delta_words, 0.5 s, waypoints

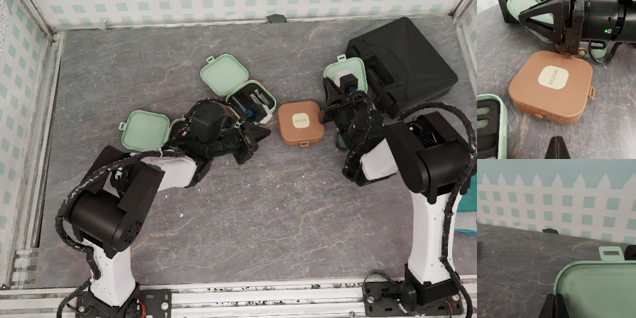R 201 812 522, -31 4 95, 95 -1 31, 3. L 47 823 393, 82 42 39, 43 -1 -90, 0. Camera 880, -2 93 37, 100 2 0

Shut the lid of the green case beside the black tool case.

R right 2 down 1 near 4 tipaway 1 tipleft 1 close 3 L right 0 tipaway 0
